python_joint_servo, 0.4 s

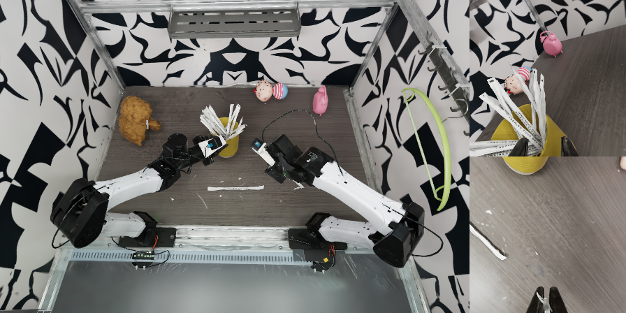R joints 46 61 56 -55 17 -13, 214 -150 178, 54 14 -83, 71 -61 36, 6. L joints -38 72 31 30 17 34, 288 31 191, 58 -78 -23, -76 -42 -49, 29. Camera -192 -35 917, 50 3 -86, 1 -100 -2
right.servo_j([0.801, 1.065, 0.969, -0.957, 0.290, -0.228])
right.gripper.move(0.006)
left.servo_j([-0.667, 1.260, 0.544, 0.522, 0.289, 0.592])
left.gripper.move(0.029)

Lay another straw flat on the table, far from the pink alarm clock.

right.servo_j([0.774, 1.098, 1.007, -1.017, 0.272, -0.252])
right.gripper.move(0.004)
left.servo_j([-0.667, 1.260, 0.544, 0.522, 0.284, 0.593])
